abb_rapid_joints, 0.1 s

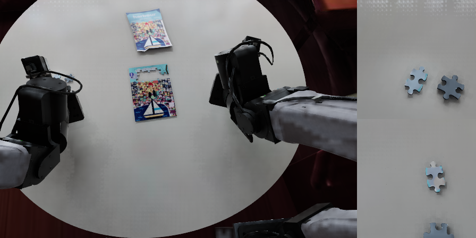R joints 21 87 34 2 23 31, 341 -185 31, 66 -16 -74, -29 -96 -5, 18. L joints -18 92 21 33 -26 -19, 347 219 24, 80 21 -56, 23 -97 -3, 18. Camera 49 -6 545, 38 -8 -92, -9 -99 5
T_ROB_R: MoveAbsJ [20.6,87.3,33.9,1.9,22.7,30.6], vmax, fine, tool0;
T_ROB_R: g_MoveTo 18.3;
T_ROB_L: MoveAbsJ [-18.0,92.2,20.9,32.8,-26.4,-18.8], vmax, fine, tool0;
T_ROB_L: g_MoveTo 18.5;

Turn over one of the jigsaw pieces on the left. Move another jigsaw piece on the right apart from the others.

T_ROB_R: MoveAbsJ [25.9,83.8,33.2,-1.2,25.8,31.7], vmax, fine, tool0;
T_ROB_R: g_MoveTo 16.0;
T_ROB_L: MoveAbsJ [-13.4,88.9,34.1,10.1,-14.9,-25.4], vmax, fine, tool0;
T_ROB_L: g_MoveTo 15.4;
